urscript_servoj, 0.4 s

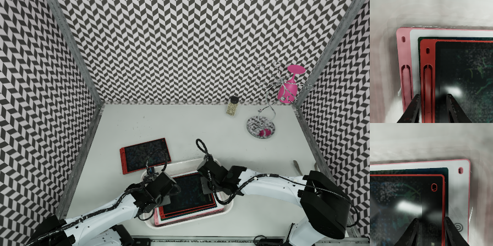R joints 55 96 56 -27 9 42, 231 -14 46, 35 24 -91, 23 -96 -17, 33. L joints -45 61 30 -38 -14 -57, 180 176 43, 39 -7 -92, 21 -96 16, 31. Camera -120 75 882, 63 0 -77, 1 -100 0
servoj([0.9680, 1.6698, 0.9835, -0.4672, 0.1485, 0.7269]) # right
rq_move(164) # right
servoj([-0.7929, 1.0726, 0.5213, -0.6591, -0.2458, -0.9931]) # left
rq_move(168) # left

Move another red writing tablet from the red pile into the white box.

servoj([0.9306, 1.5835, 0.9887, -0.5754, 0.1272, 0.7041]) # right
rq_move(165) # right
servoj([-0.7349, 0.9571, 0.5714, -0.8180, -0.2345, -0.9572]) # left
rq_move(171) # left
